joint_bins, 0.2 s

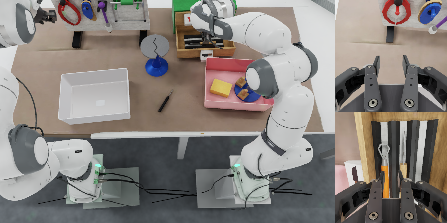R joints 7 26 13 -93 -5 116 -70, 625 -196 77, -6 0 -100, 100 3 -6, 27. L joints 3 -27 1 -128 -2 131 4, 527 482 343, 49 4 -87, 8 -100 0, 44. Camera -192 -12 1110, 38 1 -92, 0 -100 -1

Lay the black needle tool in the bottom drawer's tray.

130 118 127 127 128 124 149 78 128 128 128 128 128 128 128 127
